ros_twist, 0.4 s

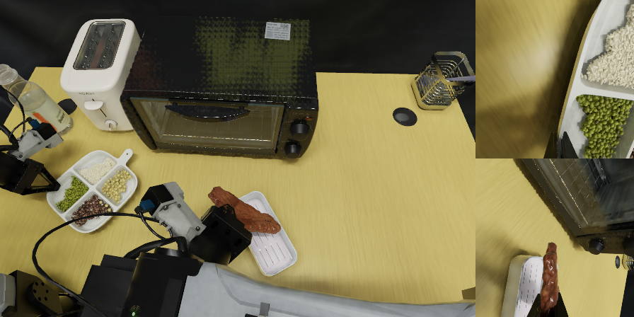R 169 35 136, 75 -14 -64, 46 -58 67, 11. L 241 431 28, 4 -33 -94, -29 -91 31, 5. Camera 53 -1 555, 46 5 -89, 5 -100 -3

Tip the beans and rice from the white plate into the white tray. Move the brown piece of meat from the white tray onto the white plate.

right_twist: {linear: {x: 0.000, y: 0.000, z: 0.001}, angular: {x: 0.01, y: -0.01, z: 0.00}}
right_gripper: {position: 0.000}
left_twist: {linear: {x: 0.001, y: 0.001, z: 0.037}, angular: {x: 0.00, y: 0.00, z: -0.01}}
left_gripper: {position: 0.000}
